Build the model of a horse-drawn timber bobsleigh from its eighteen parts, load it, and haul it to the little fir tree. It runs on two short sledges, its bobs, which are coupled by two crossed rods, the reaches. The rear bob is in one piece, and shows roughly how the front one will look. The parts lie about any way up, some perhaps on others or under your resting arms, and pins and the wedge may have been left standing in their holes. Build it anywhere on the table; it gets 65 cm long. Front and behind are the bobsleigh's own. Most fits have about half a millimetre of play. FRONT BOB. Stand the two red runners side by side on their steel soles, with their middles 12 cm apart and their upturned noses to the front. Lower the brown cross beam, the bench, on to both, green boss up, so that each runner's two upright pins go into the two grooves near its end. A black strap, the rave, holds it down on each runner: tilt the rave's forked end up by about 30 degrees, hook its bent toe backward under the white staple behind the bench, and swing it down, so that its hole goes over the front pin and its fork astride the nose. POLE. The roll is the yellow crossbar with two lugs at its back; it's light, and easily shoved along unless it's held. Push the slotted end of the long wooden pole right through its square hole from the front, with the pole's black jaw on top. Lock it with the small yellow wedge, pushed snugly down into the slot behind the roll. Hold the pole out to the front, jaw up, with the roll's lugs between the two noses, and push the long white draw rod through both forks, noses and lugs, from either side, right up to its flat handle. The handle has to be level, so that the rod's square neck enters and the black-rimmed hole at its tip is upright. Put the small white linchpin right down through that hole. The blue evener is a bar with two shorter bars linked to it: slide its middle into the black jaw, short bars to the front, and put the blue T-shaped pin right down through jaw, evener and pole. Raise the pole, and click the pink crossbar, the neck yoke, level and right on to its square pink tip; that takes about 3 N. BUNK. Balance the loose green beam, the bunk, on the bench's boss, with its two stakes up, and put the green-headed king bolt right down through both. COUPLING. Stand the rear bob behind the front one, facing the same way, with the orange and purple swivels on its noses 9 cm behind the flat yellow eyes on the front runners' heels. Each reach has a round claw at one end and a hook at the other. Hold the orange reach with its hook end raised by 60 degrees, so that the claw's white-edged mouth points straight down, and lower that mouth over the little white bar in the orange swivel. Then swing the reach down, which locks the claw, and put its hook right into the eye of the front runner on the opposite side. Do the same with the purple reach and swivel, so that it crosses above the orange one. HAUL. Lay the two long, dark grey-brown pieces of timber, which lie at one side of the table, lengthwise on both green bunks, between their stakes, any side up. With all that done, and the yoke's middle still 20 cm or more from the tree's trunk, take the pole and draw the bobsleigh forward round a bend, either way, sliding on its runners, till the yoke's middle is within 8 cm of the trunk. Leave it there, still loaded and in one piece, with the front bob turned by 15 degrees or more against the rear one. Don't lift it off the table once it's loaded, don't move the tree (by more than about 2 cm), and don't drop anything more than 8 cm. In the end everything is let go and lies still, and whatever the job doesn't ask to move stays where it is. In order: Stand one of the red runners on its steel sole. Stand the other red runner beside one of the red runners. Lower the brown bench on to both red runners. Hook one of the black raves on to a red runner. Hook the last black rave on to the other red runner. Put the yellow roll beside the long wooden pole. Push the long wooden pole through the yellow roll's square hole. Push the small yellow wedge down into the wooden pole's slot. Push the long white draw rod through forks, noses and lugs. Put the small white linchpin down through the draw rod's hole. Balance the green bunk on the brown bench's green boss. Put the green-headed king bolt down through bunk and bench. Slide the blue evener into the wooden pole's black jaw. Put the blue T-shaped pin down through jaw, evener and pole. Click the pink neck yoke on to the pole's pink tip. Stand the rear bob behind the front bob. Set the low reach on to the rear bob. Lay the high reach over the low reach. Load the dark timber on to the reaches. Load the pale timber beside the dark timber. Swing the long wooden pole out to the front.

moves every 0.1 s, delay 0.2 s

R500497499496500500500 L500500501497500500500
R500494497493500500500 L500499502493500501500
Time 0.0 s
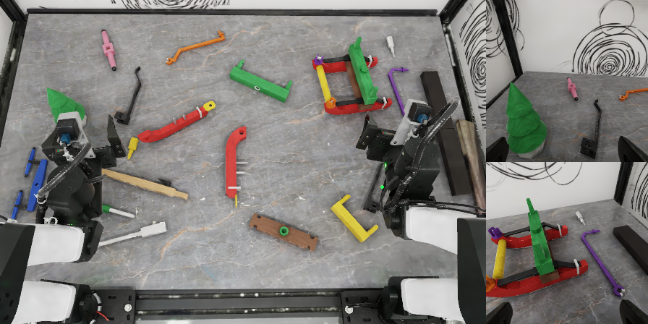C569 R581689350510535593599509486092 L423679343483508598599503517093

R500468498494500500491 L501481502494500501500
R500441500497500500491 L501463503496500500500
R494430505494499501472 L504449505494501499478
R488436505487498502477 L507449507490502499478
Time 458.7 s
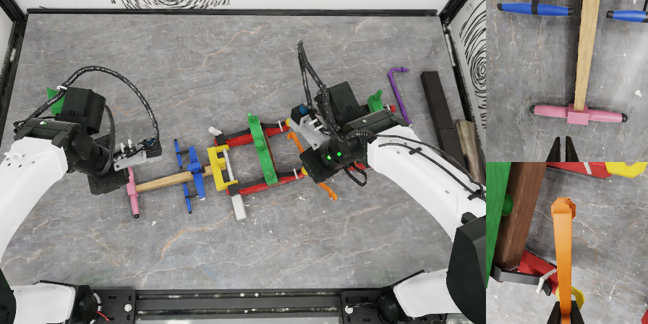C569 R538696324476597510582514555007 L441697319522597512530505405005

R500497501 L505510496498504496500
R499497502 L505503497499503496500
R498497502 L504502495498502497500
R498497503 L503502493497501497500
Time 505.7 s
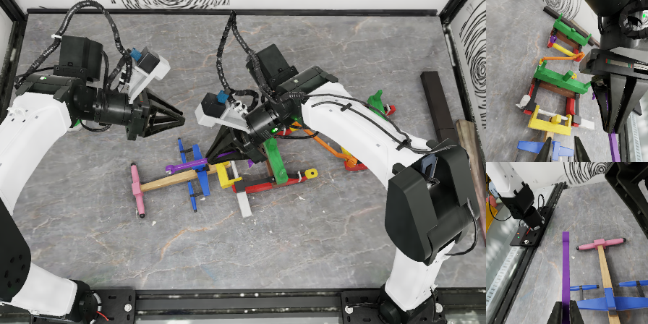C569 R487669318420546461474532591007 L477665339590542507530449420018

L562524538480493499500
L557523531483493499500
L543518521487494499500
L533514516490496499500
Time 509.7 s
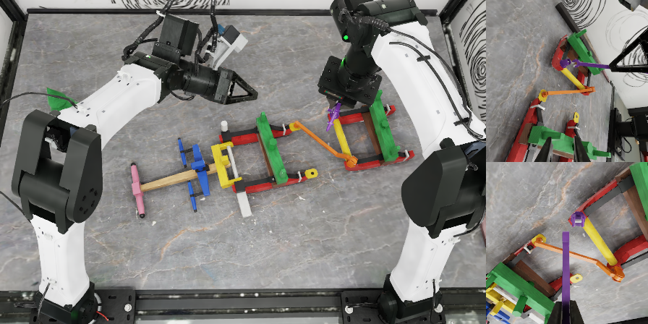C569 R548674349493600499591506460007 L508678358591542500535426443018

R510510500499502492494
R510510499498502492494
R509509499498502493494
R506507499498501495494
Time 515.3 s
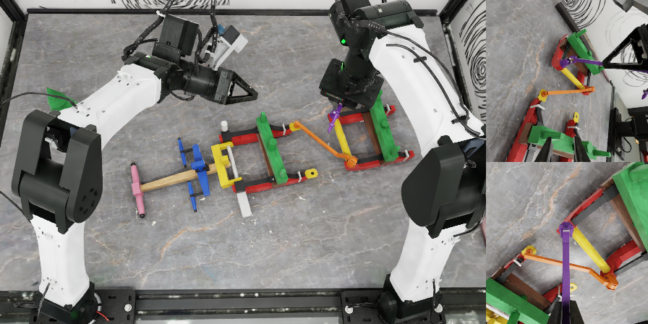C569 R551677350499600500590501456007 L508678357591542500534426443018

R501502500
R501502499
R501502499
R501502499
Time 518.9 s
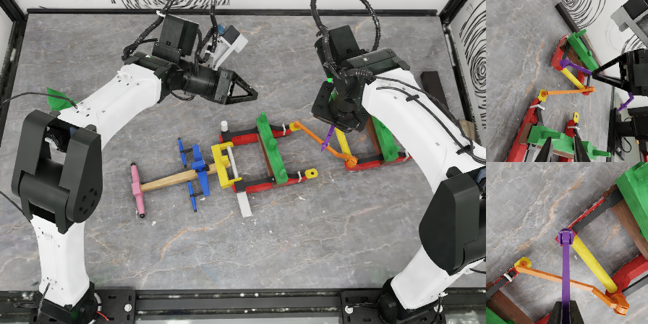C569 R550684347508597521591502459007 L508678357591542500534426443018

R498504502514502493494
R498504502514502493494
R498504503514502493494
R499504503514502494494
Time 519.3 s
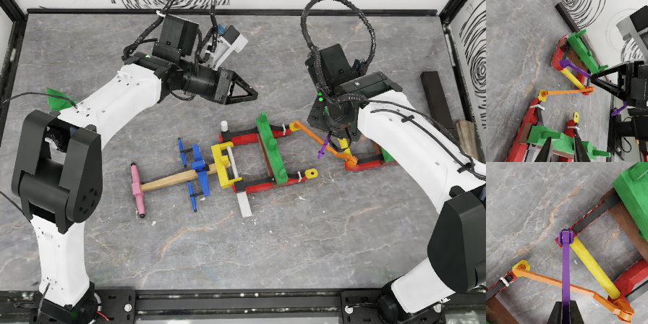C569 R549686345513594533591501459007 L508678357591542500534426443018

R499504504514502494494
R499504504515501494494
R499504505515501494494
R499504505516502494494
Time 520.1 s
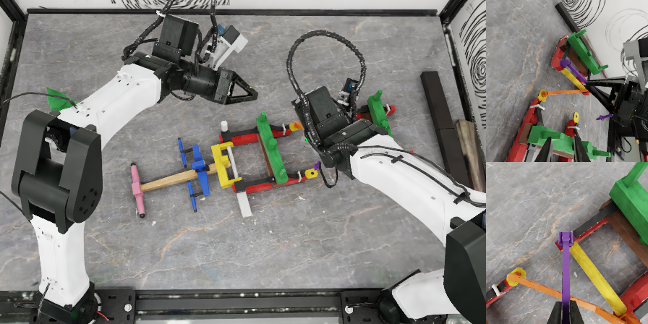C569 R549690343521581555592501462007 L508678357591542500534426443018

R500504507516501494494
R499504506516501494494
R499504505515501494494
R499506503513501495494
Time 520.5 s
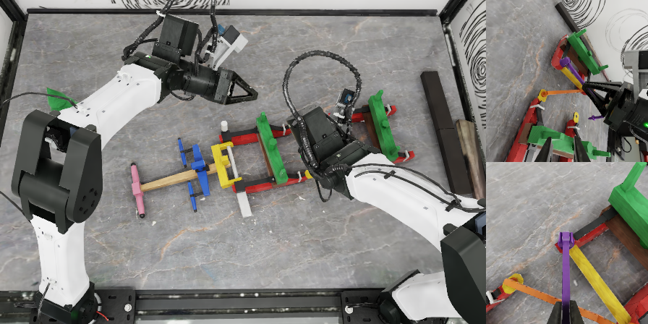C569 R549693343525571565593502463007 L508678357591542500534426443018

R499507502511501495494
R499505502508502496494
R499503503505502496494
R500502504503502497494
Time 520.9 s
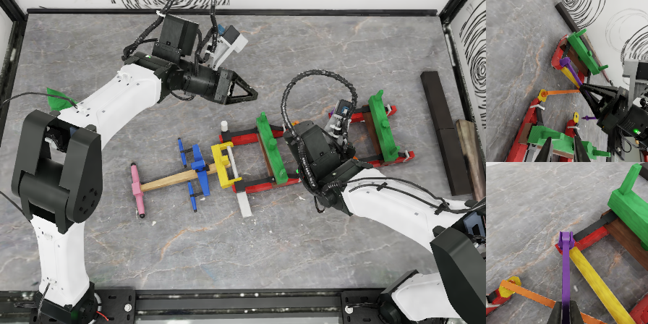C569 R549695342527563573593502464007 L508678357591542500534426443018

R500502504503502497494
R500502504503502497494
R500502504503502498494
R500502503502501498494
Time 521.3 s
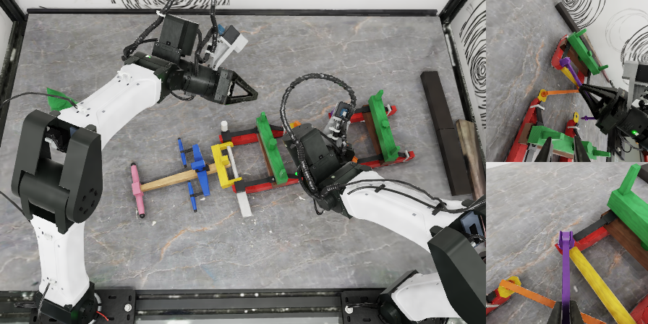C569 R549695342528562574593502464007 L508678357591542500534426443018

R499501502
hold
hold
hold
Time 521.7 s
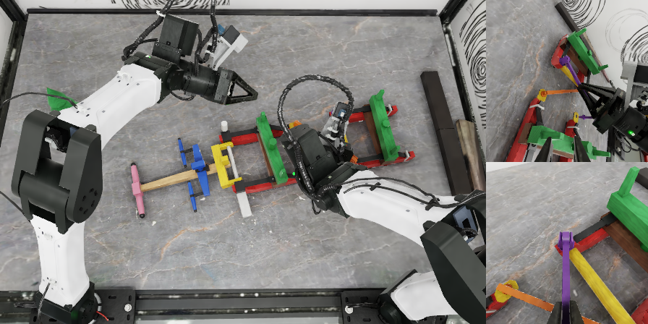C569 R549695343530560574593501462007 L508678357591542500534426443018

hold
R500500501500501501494
R501500502
R501500502
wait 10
R498500500
R497500499501500499494
R498500499
hold
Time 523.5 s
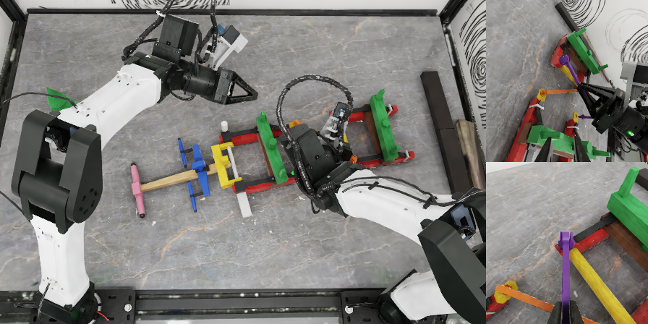C569 R549696343531559574592501462007 L508678357591542500534426443018

R499501499502500499494
hold
R499501499503500499494
R500501499503500499494
R500501499503500499494
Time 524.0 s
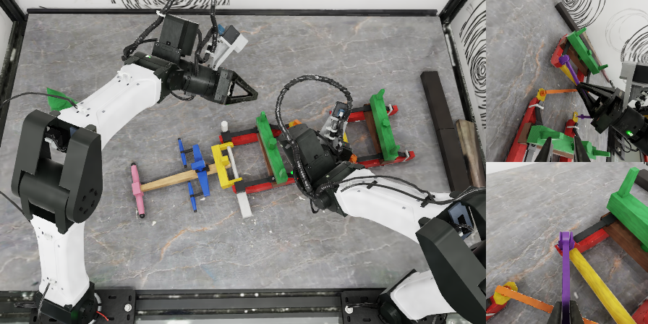C569 R549696344531559575592500461007 L508678357591542500534426443018

hold
hold
R500500499502500499494
R500501500
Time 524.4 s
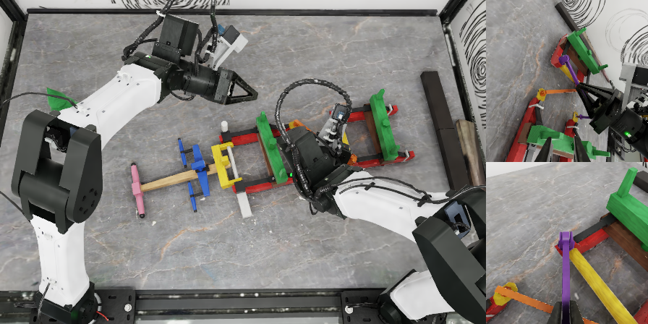C569 R549696344532557576592501461007 L508678357591542500534426443018

hold
R500500500502500499494
R500500500
R500501500502500499494
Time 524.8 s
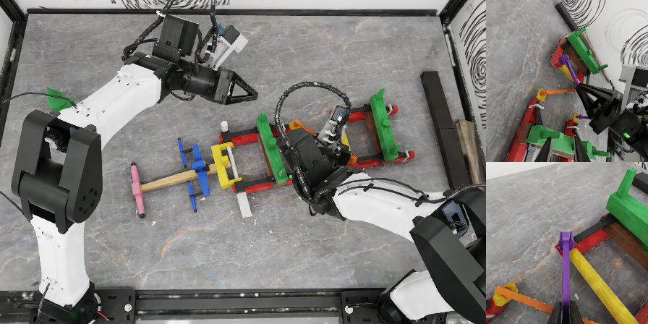C569 R549696344532555577592502461007 L508678357591542500534426443018

hold
R500501500502500499494
hold
R500501500502500499494
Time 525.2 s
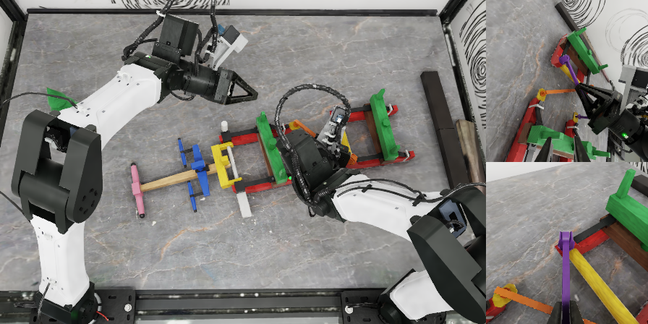C569 R549697344532554578592501461007 L508678357591542500534426443018

hold
R500501500502500499494
hold
R500501500502500499494
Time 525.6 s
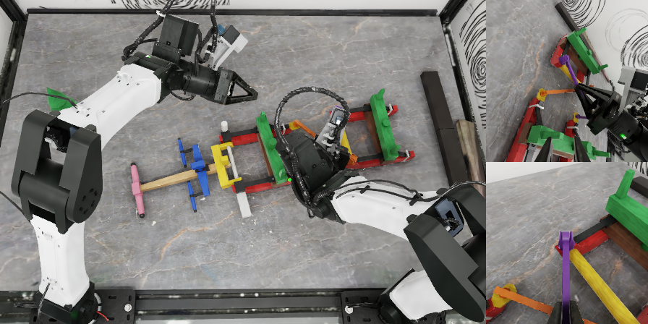C569 R549697344533552579592501461007 L508678357591542500534426443018

hold
R500501500502500499494
R500502500
hold
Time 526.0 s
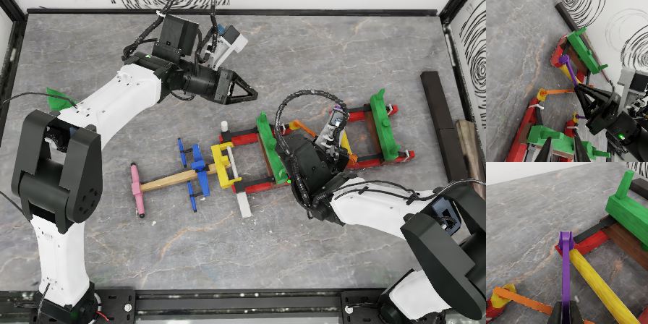C569 R549697343533551580592501461007 L508678357591542500534426443018

hold
hold
hold
R501501500500500499514
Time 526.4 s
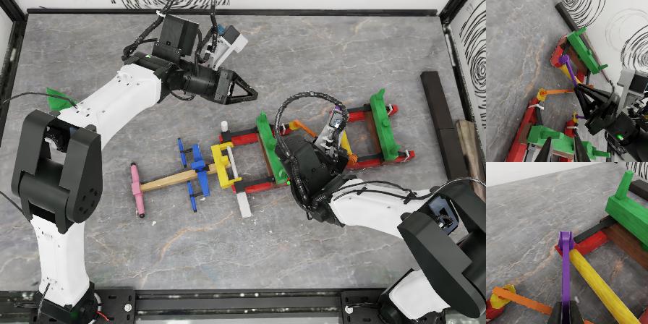C569 R549698343533550580592501461007 L508678357591542500534426443018

R500501500500500499514
R501501500500500499512
R502501499
R503501499
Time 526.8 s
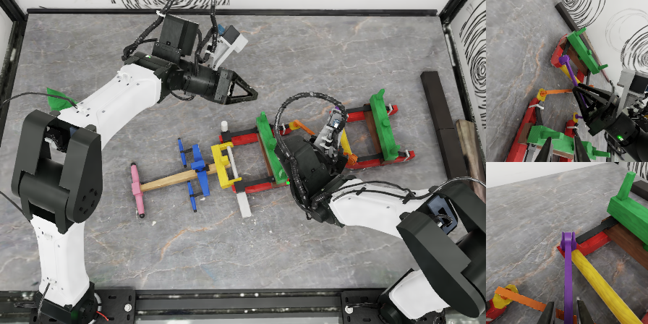C569 R548697344533549581592502461019 L508678357591542500534426443018

R503501498
R503501498
R502501498
R501494491496500498500
R500487484493499496500
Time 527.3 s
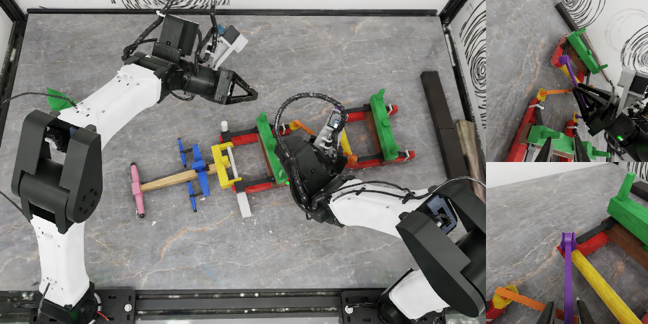C569 R549697344533549581592501461019 L508678357591542500534426443018

R502476488488496494500
R503466497485495493500
R526468518473493491515
R549479531461492488515
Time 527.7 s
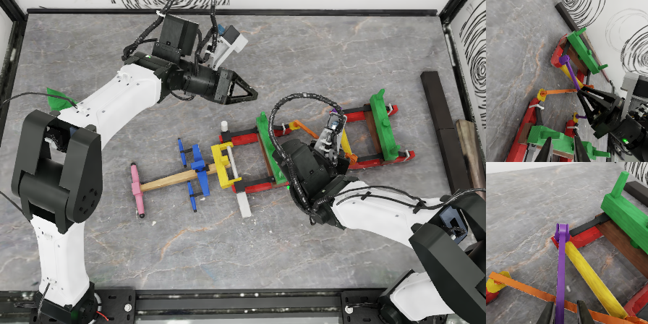C569 R549695340535553578593493464019 L508678357591542500534426443018

R571489531455489491524
R573497523453483496516
R568510507455478503509
R562514500459475509500
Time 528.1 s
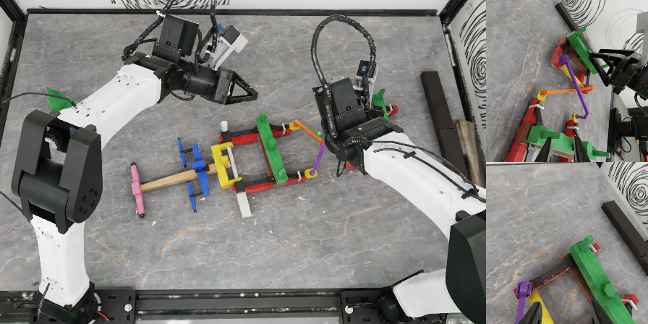C569 R568683354542568560590475465045 L508678357591542500534426443018

R558519493466474515500
R557520491472474520500
R559523487481475523500
R561524485487477525500
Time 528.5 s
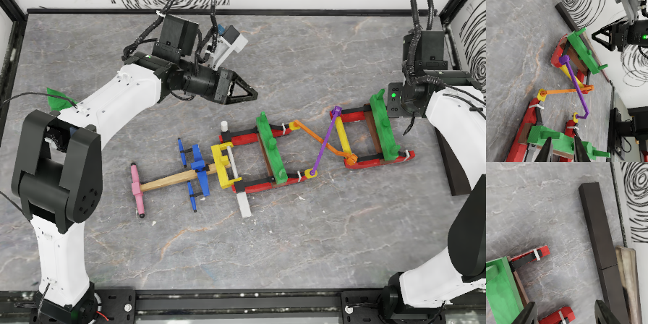C569 R596686356533588534594470486050 L508678357591542500534426443018

R553522485495481524500
R546519489501484521500
R518519498503486517500
R496519507504488513500
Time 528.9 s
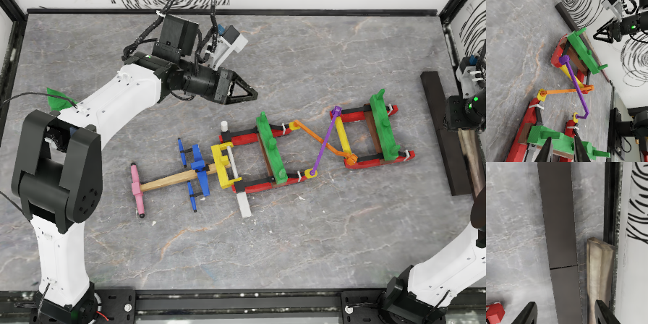C569 R624695350513597521599487499050 L508678357591542500534426443018

R483511513504490510500
R484502513505493507500
R487498509504495506500
R489497507504496506500
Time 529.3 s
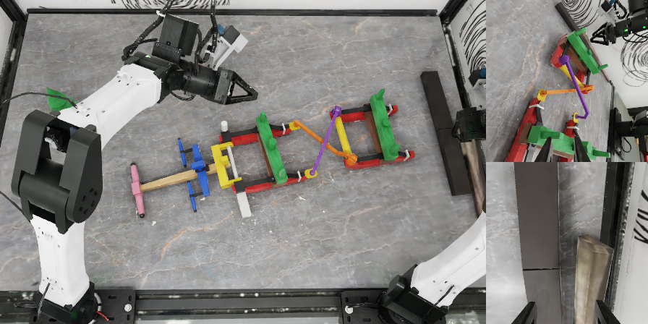C569 R628701348503598521600495507050 L508678357591542500534426443018

R489497506503497506500
R489498506503497506500
R491498505503498505500
R493498504502498504500
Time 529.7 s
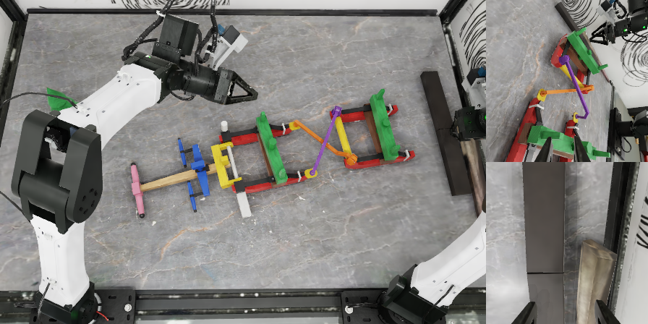C569 R627701349502597523600496509050 L508678357591542500534426443018

R495498503501499503500
R498499501
R499499501
hold
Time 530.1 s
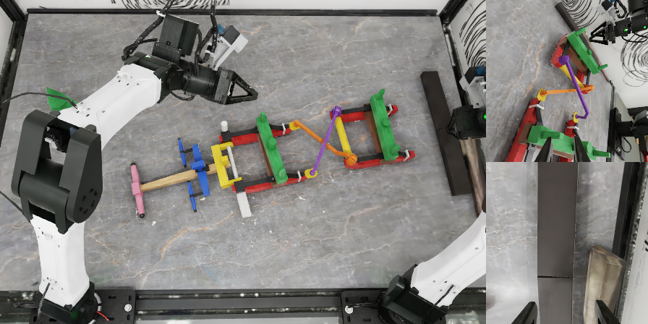C569 R625701350497597525599500510050 L508678357591542500534426443018

hold
hold
hold
R497492498500503499500
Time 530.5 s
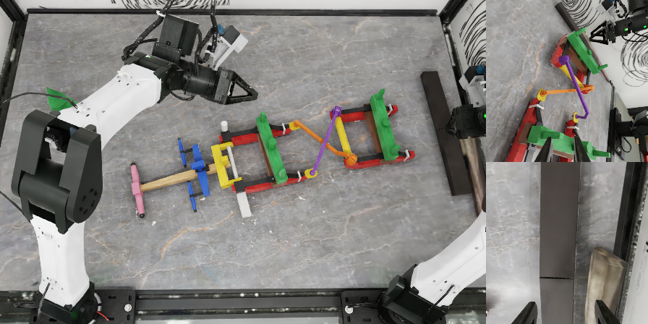C569 R625701351497597525599501511050 L508678357591542500534426443018

R494483497501506498500
R493492497501506499500
R495501498500505498500
R499502496500505498500
R502500497501504498500
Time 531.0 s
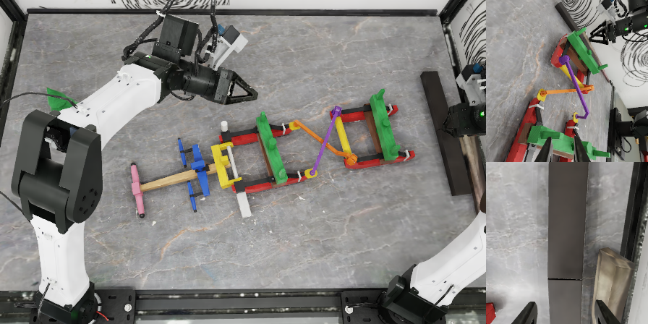C569 R623700351496597524600502509050 L508678357591542500534426443018

R504498498501503497500
R504498497501503497500
R503498497501503498500
R503498496500503498500
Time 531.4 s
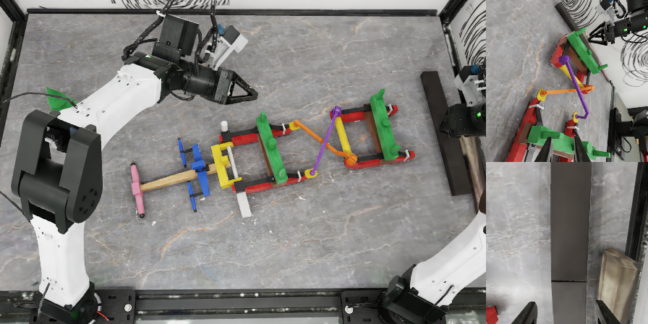C569 R622701351496597524600502508050 L508678357591542500534426443018

R503496497501502498500
R503494499501501498500
R502494500
R502495501
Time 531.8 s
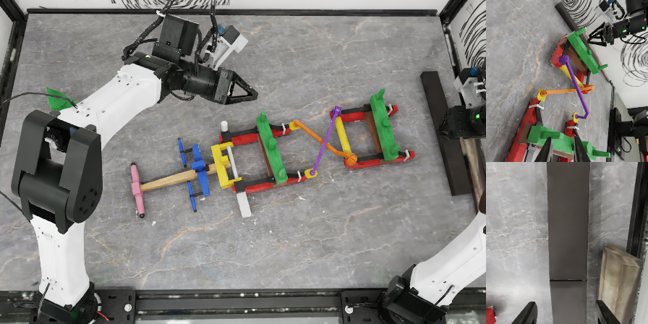C569 R622702350497597523600501506050 L508678357591542500534426443018

R501497500
hold
hold
R501507504501500499500
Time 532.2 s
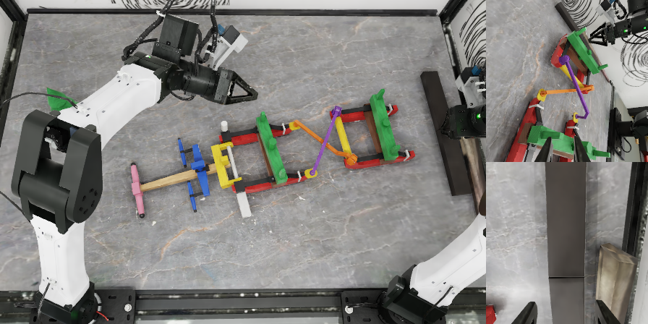C569 R622701350498597524600500506050 L508678357591542500534426443018

R501516508
R501524509
R499532508
R497536505
R496537503496500502500
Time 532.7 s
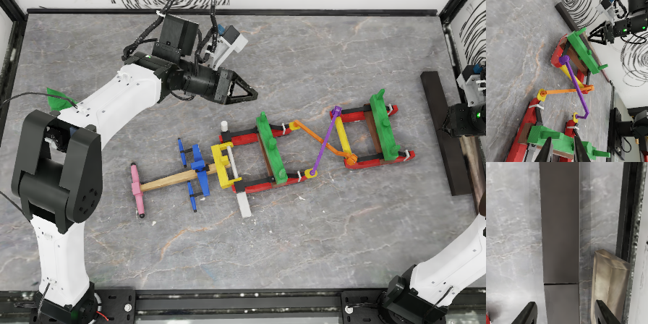C569 R624702352501596527600498505050 L508678357591542500534426443018

R496529501497500502500
R497522501497500502500
R496518500497500502500
R496517499497499502500
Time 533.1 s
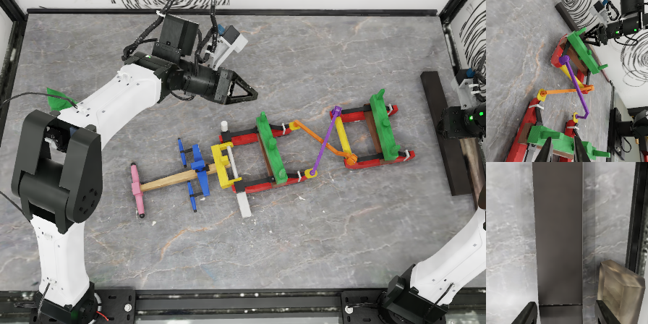C569 R623707353501596527600498505050 L508678357591542500534426443018

R496517499497499502500
R496517499497499502500
R496515498497499502500
R497509498
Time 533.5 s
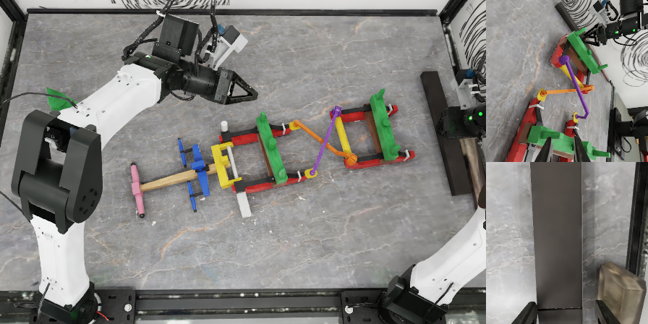C569 R623708354500596527600498505050 L508678357591542500534426443018

R498503499
R499501500500500500467
R499501499500500500467
R500500499500500500480
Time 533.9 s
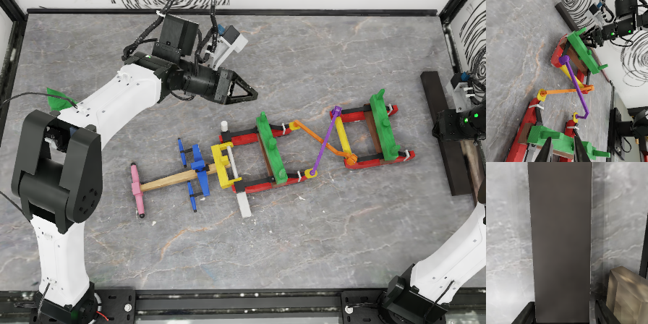C569 R623711353499597525600500505044 L508678357591542500534426443018

R500501499500500500480
R500501499500500500480
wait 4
R497489495498500501490
R494477491496500502490
R493453492496497502490
R492430496497495501490
R481411503500485499490
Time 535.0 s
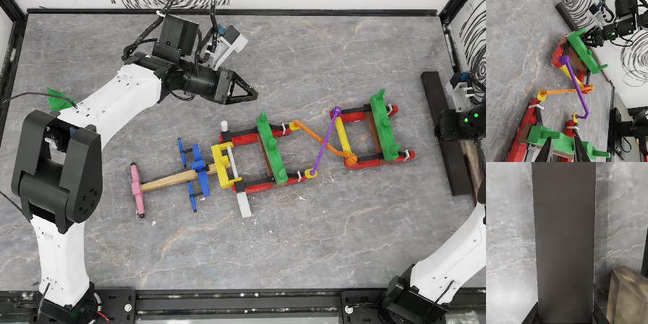C569 R622711352498597523600501505037 L508678357591542500534426443018

R470399510503476497490
R446413509502462498490
R427433505500453499490
R415456496497446501490
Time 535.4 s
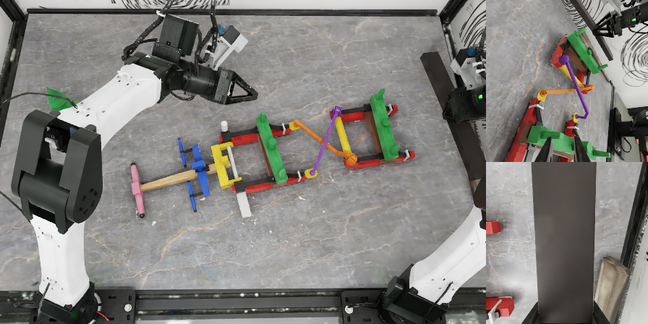C569 R617690357496598522598499519037 L508678357591542500534426443018

R413466492497444501490
R417471490498443502490
R421476489499443502490
R422483485499444503490
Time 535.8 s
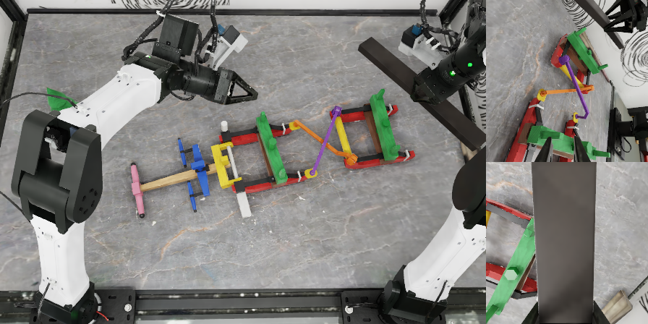C569 R592677360488598516575499567037 L508678357591542500534426443018

R423488480499444504490
R429489478500448504490
R434488480502451505490
R447499482502460505490
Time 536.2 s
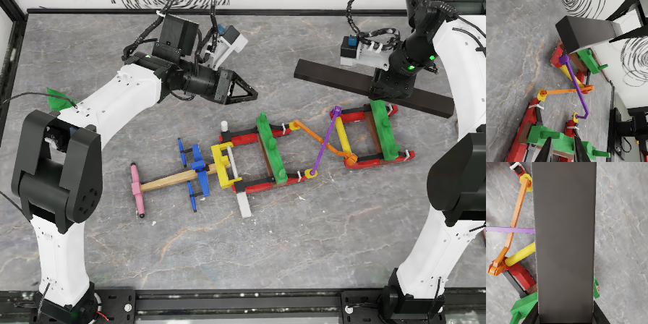C569 R566674358481598507527498596037 L508678357591542500534426443018

R458510482500467504490
R476521484498479503490
R486526485496487503490
R491516489497493504490 L502499501
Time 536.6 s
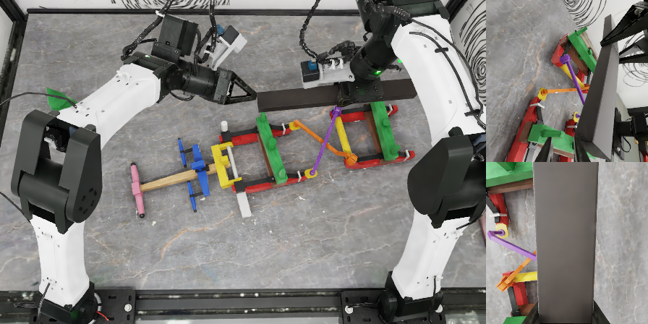C569 R550675354478598500488497599037 L508678357591542500535425443018

R496503496500497504490 L502499501
R497495499501498504490 L502499501
R498493498500498503490 L502499501
R499493496499499503490
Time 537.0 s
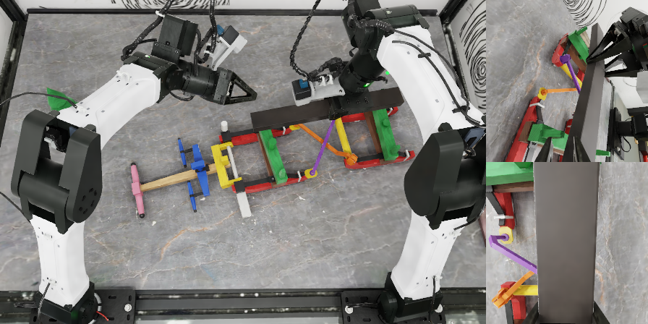C569 R548682352478597496480500598037 L508678357591542500535425443018

R499493495499499503490
R499493495
R499494495
R500494496
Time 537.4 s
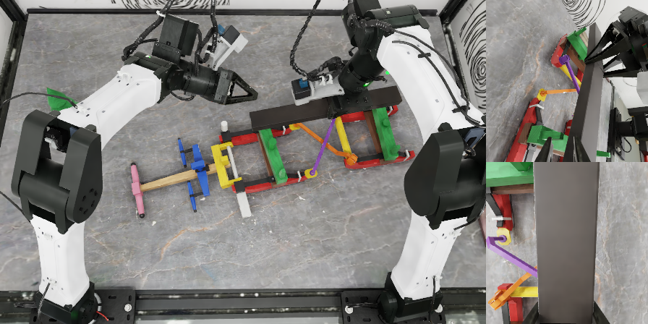C569 R547682352476597496479499598037 L508678357591542500534426442018

R501494498
R501495499
R501495501
R501495502
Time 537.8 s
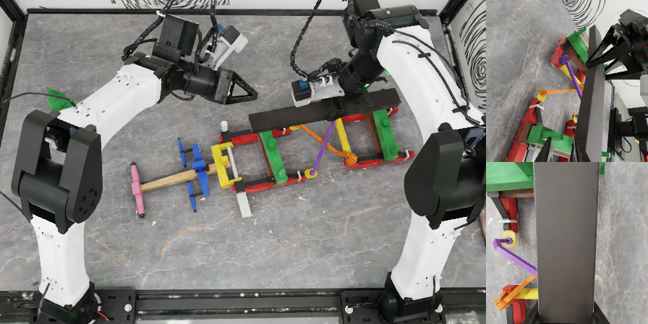C569 R547682351475597494478501598037 L508678357591542500534426442018

R501495502
R501496502
R501496501
R501497501
